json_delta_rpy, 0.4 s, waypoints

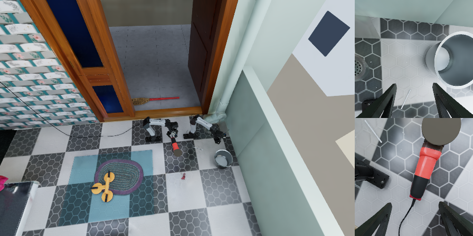R 55 12 156, 27 25 -93, 48 -87 -9, 91. L 205 526 214, 13 37 -92, 99 2 15, 71. Camera 1100 -102 2051, -57 8 -82, 11 99 3

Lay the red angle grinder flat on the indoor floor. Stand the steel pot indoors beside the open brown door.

{"right": {"position": {"x": 41.3, "y": -1.5, "z": -7.7}, "rotation": {"roll": 1.2, "pitch": 0.3, "yaw": -14.0}, "grip": 1.00}, "left": {"position": {"x": 51.1, "y": 11.3, "z": -2.1}, "rotation": {"roll": 2.3, "pitch": -1.9, "yaw": -0.7}, "grip": 0.78}}
